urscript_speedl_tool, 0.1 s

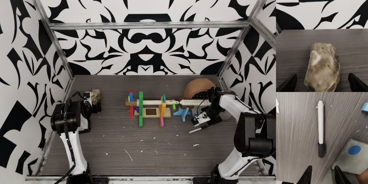R 394 814 437, 5 100 2, -32 -1 95, 38. L -302 845 617, 6 27 96, 100 0 -7, 89. Camera 882, 0 78 63, 100 0 0

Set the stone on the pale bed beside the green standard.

speedl(in_tool([0.000, 0.000, 0.000, 0.01, -0.02, 0.00]), a=5) # right
rq_move(146) # right
speedl(in_tool([0.000, 0.000, 0.000, 0.00, 0.00, 0.00]), a=5) # left
rq_move(1) # left
